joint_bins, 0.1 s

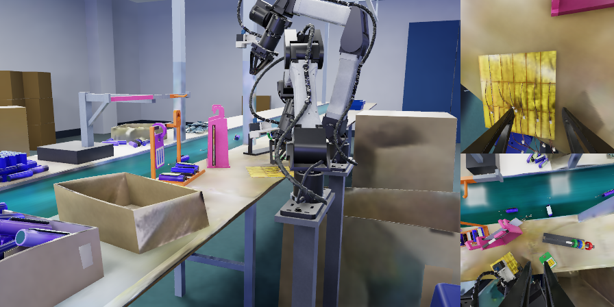R joints -8 79 96 -78 -1 -2, 300 -261 299, 49 -5 -87, -11 -99 -1, 20. L joints -71 130 99 -74 -18 -99, 172 -114 26, 22 32 -92, 46 -87 -19, 73. Camera -165 1025 258, 39 -90 -18, -92 -39 0

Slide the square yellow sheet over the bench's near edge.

128 128 128 128 128 128 53 128 126 124 130 128 128 203
